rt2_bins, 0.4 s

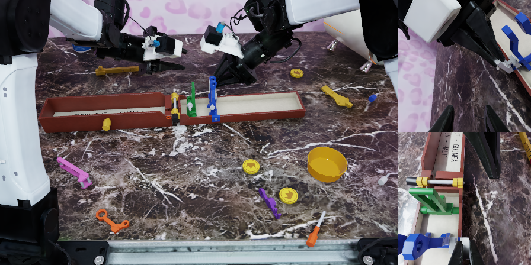R 409 14 63, -5 75 -66, 100 8 1, 6. L 442 96 106, 23 -88 -40, -70 14 -71, 35. Camera -219 45 540, 70 1 -72, 0 -100 -2

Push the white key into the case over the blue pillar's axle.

0 128 128 122 128 128 128 255 128 128 128 128 128 128 160
